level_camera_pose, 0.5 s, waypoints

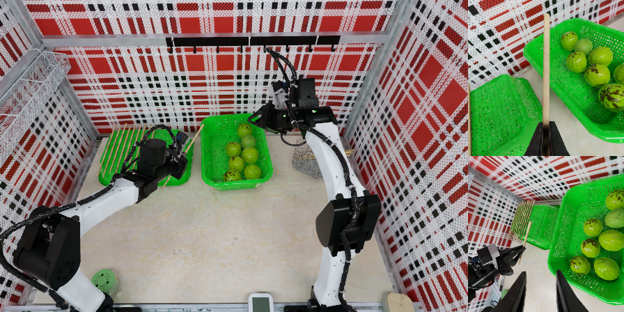R 59 566 609, -71 50 49, 68 66 31, 30. L -182 702 587, 32 48 82, 85 23 -47, 6. Camera 903, -1 77 64, 100 1 0
R515642402429550549568566531030 L455675397532548582585523453006

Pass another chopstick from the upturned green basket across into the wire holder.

R496638397419546536556580522030 L467660387550525583573539444000
